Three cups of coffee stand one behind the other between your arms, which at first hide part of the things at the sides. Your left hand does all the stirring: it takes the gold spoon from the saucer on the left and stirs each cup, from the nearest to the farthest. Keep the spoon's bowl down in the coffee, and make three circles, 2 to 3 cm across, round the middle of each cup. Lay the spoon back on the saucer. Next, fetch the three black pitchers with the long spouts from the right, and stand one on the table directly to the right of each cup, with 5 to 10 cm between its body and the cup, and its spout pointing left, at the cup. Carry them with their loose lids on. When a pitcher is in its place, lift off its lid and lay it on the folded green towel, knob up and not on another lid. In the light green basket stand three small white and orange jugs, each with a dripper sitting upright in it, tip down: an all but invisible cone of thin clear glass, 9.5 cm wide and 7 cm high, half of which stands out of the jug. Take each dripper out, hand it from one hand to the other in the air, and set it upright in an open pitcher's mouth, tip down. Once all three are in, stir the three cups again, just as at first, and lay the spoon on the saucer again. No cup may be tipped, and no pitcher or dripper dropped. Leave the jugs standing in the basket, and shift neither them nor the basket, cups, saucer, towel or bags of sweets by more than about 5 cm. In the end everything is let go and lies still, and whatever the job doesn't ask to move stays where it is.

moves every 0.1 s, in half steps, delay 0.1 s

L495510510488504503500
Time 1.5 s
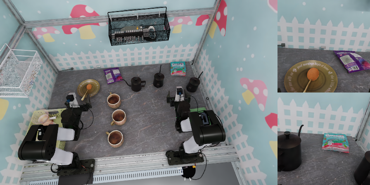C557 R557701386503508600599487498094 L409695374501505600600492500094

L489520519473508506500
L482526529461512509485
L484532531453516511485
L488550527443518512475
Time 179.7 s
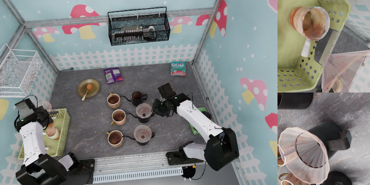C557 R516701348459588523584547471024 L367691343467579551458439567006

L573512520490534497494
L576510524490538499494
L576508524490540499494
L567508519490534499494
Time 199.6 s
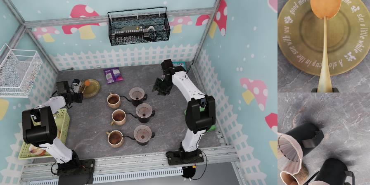C557 R521697379462591515585541467040 L398717388511580560598501481017

R506464496508498505500
R500464496508498505500
R496466496506498506500
R496468496506498506500
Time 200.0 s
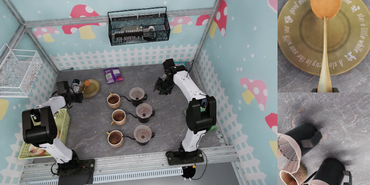C557 R523696379462591515585541467040 L398717388511580559598501481017

R496470496506498504500
R496470496506498504500
R496472498506498504500
R496480500
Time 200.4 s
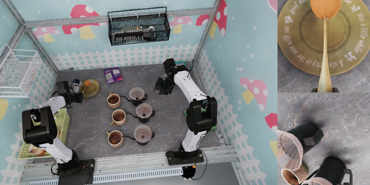C557 R522694379460590516585543468040 L398717388511580559598501481017

R498492500
hold
hold
hold
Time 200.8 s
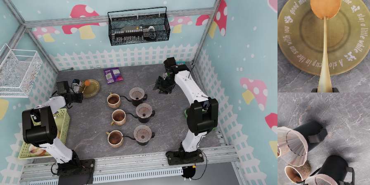C557 R522692379459590517584544469040 L398718388511580559598501481017

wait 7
L507482492496498498490
L511462485494496496490
L531444462483486489490
L553426442475478484490
L564424429469472480490
L564438419466468477490
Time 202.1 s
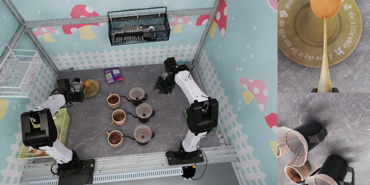C557 R522692379459590517584544469040 L404709384512584553599494487017

L542466425467470481490
L540478419463468481490
L544472417463468481490
L539466431471472484490
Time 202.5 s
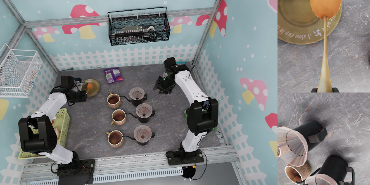C557 R522692379459590517584544469040 L412705375514590541599484501017

L544458427471472484490
L544458423469468484490
L539464429471472486490
L542462423469472484490
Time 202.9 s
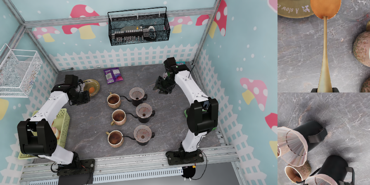C557 R522692379459590517584544469040 L420700368517593531596477514017

L544462419467470483490
L540464427471474484490
L546462421469472482490
L548460415465470479490
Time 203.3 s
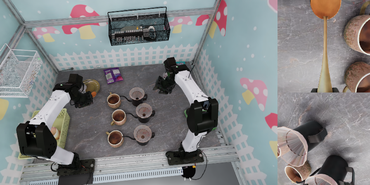C557 R522692379459590517584544469040 L426697361520595523593475527017

L544462425471474484490
L548460419469472482490
L550460416465470479490
L542464423469474482490
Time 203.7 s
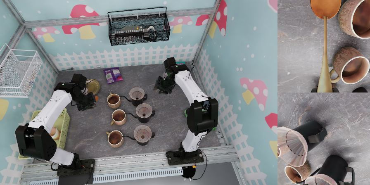C557 R522692379459590517584544469040 L433693354525596514587472540017

L546462419467472481490
L551460414463470481490
L542462423467474483490
L546460419465472481490
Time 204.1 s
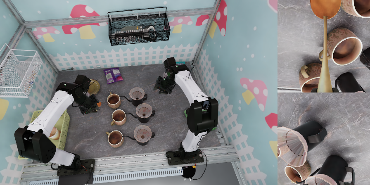C557 R522692379459590517584544469040 L442689346533594504578471555017

L546460415463470481490
L540464423467474483490
L544462417465474481490
L546460415461470481490
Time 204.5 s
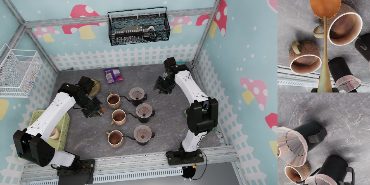C557 R522692379459590517584544469040 L448685339540592496569472567017

L540464423465474483490
L542464417461474483490
L545464413457470483490
L536470420463476485490
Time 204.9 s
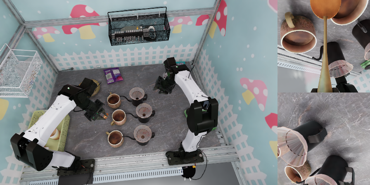C557 R522692379459590517584544469040 L456681331549587491559475577017

L539470413459474485490
L541472411453470482490
L534478424459474487490
L531504432463476487490
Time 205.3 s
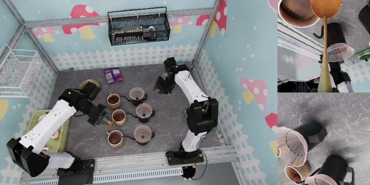C557 R522692379459590517584544469040 L462678323556582485550482585017

L531530440465476487490
L522556449471482490490
L514554469481488493490
L507542486488492493490
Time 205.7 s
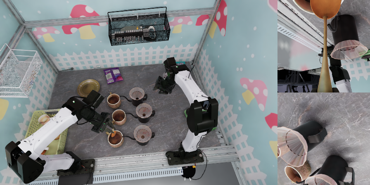C557 R522692379459590517584544469040 L466686316560577479541493591017

L505534490492496493490
L501528486492496495490
L499526484492498495490
L499522482492498497490
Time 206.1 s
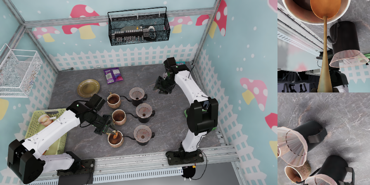C557 R522692379459590517584544469040 L467692317562576480540492591017

L497516482492498497490
L497514482492498497490
L495514482492500497490
L496516480490500499490
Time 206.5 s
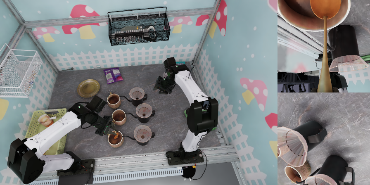C557 R522692379459590517584544469040 L467695317563576481539490591017

L496514480490500499490
L496510478490500499490
L494506477490500499490
L494504477488500501490
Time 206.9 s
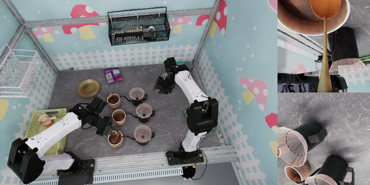C557 R522692379459590517584544469040 L467696318563575482539489591017

L494502477488500501490
L492502477488500501490
L492502477488500501490
L493502481490498501490
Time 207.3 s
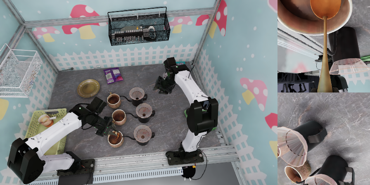C557 R522692379459590517584544469040 L467697316563575479540492591017

L495498488
L496496494
L498496498
hold
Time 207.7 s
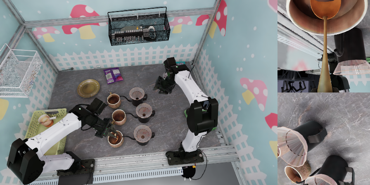C557 R522692379459590517584544469040 L467697315563574478539495592017

hold
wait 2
L507508490
L513514481
L501512482
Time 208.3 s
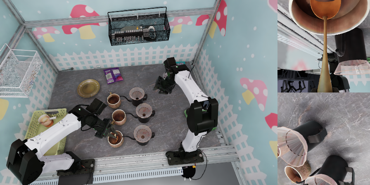C557 R522692379459590517584544469040 L467698313563574476539496592017

L488506493
L479500514
L476500526
L485502533
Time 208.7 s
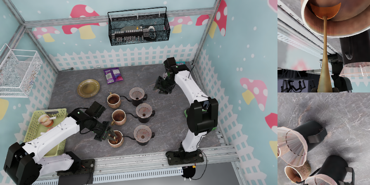C557 R522692379459590517584544469040 L464699312563574478537496593017

L499500536504506500490
L518496533504508498490
L530492530506506496490
L535494517504504496490
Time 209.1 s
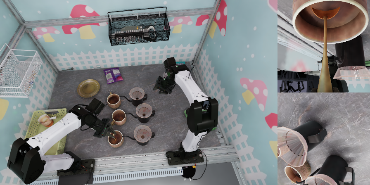C557 R522692379459590517584544469040 L465699316562575477538497593017

L540494507504504496490
L535494493
L527494486
L509496485
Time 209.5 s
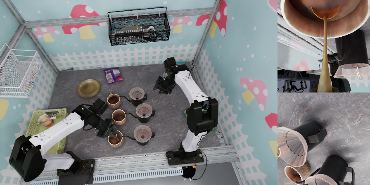C557 R522692379459590517584544469040 L469699314563574475540496591017

L493498481504496500490
L479500492504496500490
L470502500
L469504514
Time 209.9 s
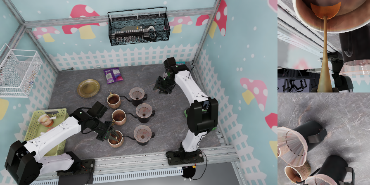C557 R522692379459590517584544469040 L468698311564573477539495592017

L468504522
L484502529
L497500534504506500490
L518496533504506500490
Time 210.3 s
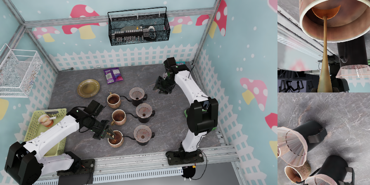C557 R522692379459590517584544469040 L464699314563574478537497593017

L528494530506506498490
L535494515504504498490
L540496505506504498490
L535496493
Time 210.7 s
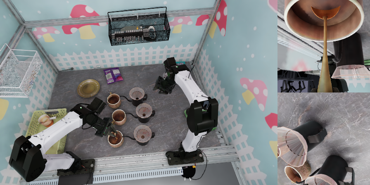C557 R522692379459590517584544469040 L467699316563574476540496592017

L525496488
L505498486504496500490
L489500483504496500490
L476502494504496502490
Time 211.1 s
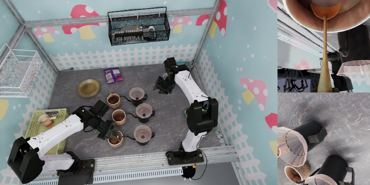C557 R522692379459590517584544469040 L470698312563573475540496591017

L468504502
L467504514
L468506524
L482504529
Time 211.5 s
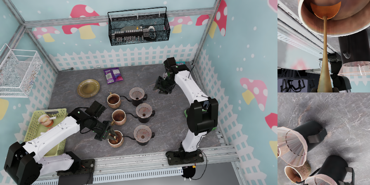C557 R522692379459590517584544469040 L465698313564574478537496593017

L497502534504506500490
L516496533504506498490
L528494530506506496490
L535494517506504496490
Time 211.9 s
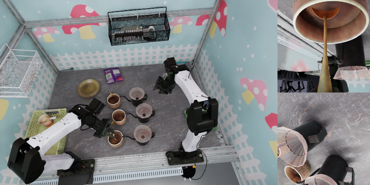C557 R522692379459590517584544469040 L464699316562575477538497593017

L542494507506502496490
L535494493
L525494488
L505496484
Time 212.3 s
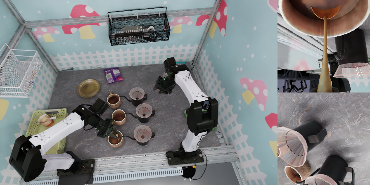C557 R522692379459590517584544469040 L469699314563574476540496591017

L491500481
L477502492
L470504502
L469506516
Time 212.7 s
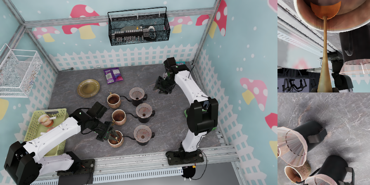C557 R522692379459590517584544469040 L467698311564573477538495592017

L468506524
L489470519504504502490
L509434515502506502490
L520394528504504498490
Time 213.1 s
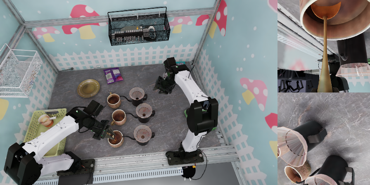C557 R522692379459590517584544469040 L464695314564574479536495593017

L515378537504500496490
L504412550500498500490
L499446562498496500490
L496474574
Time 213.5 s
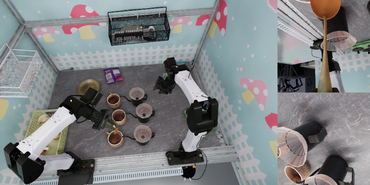C557 R522692379459590517584544469040 L467678321567573483535489593017

L498486552
L502492558502502498490
L501500564
L504504587504500496490
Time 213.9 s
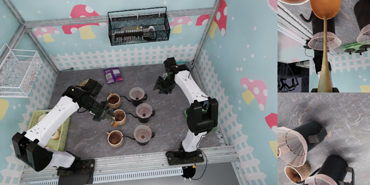C557 R522692379459590517584544469040 L467676331567573483533492594017

L505506571
L505524561504502496490
L506538559506504494490
L507550571508502495490
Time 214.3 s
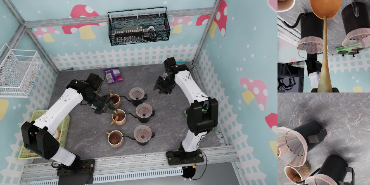C557 R522692379459590517584544469040 L467679341567572483531493595017

L506540559508502497490
L507540541508504497490
L506540525508504497490
L504548520506504496490
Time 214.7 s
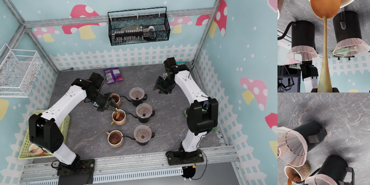C557 R522692379459590517584544469040 L468685347568572485531491595017

L503550518
L502540520504502498490
L503534518506502498490
L503530516
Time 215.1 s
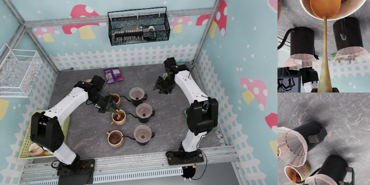C557 R522692379459590517584544469040 L468691347568572485531491595017

L501530514
L501530514
L501530514
L501528514
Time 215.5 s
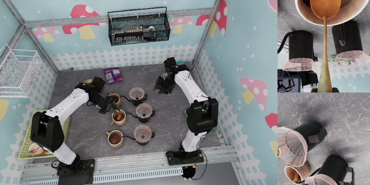C557 R522692379459590517584544469040 L468694348568572485531490594017

L501522512
L499518512
L499514510
L499514510
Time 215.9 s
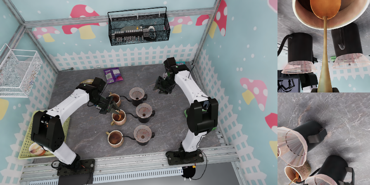C557 R522692379459590517584544469040 L468695348568572486531489594017

L499514510
L499514510
L499512508
L500506506
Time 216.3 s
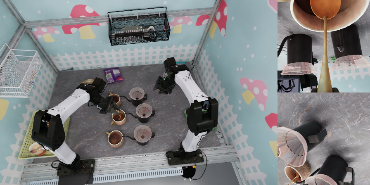C557 R522692379459590517584544469040 L468696349568572485532489594017

hold
hold
hold
hold
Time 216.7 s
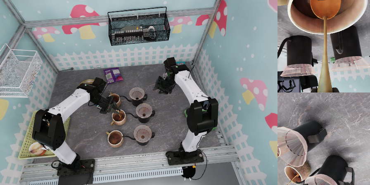C557 R522692379459590517584544469040 L468697349568572485532489594017

L505508488
L512516477
L498514474
L485500481
L476494496
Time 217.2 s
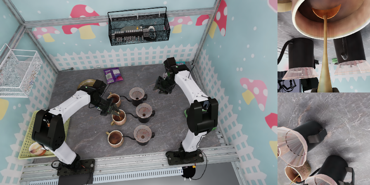C557 R522692379459590517584544469040 L468699347569571485532489594017

L473494508
L482494521
L494494528
L514496525
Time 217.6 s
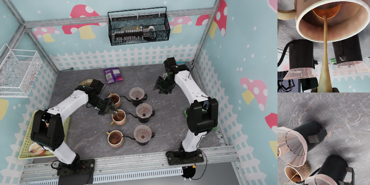C557 R522692379459590517584544469040 L465699350569571486531488594017

L525496518
L532494502
L537494493
L530494480
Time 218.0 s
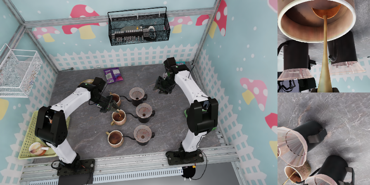C557 R522692379459590517584544469040 L469699352569571485533488594017

L520494473
L500496468
L487496463
L474496472
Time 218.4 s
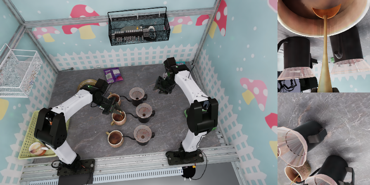C557 R522692379459590517584544469040 L470699348570570485533488594017

L465496483
L464494499
L463496511
L477496518
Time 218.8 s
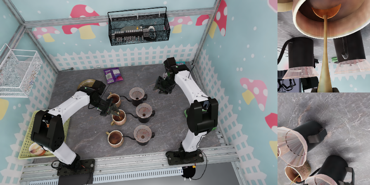C557 R522692379459590517584544469040 L466699348570570486531488594017

L492494527
L512496525
L523498520
L528498502
